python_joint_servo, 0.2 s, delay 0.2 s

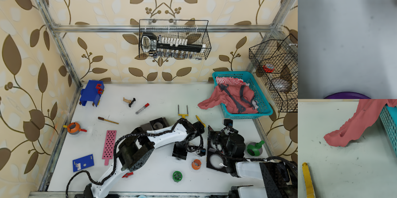R joints 4 77 8 52 4 1, 337 -296 92, 95 0 -30, -1 -100 -1, 94. L joints -59 135 111 -66 1 47, 235 -91 13, 0 -1 -100, -96 29 0, 69. Camera -120 54 893, 63 2 -78, 1 -100 -2
right.servo_j([0.063, 1.349, 0.138, 0.913, 0.066, 0.013])
right.gripper.move(0.094)
left.servo_j([-1.031, 2.364, 1.936, -1.153, 0.017, 0.822])
left.gripper.move(0.069)

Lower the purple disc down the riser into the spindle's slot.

left.servo_j([-1.032, 2.366, 1.934, -1.149, 0.016, 0.822])
left.gripper.move(0.027)
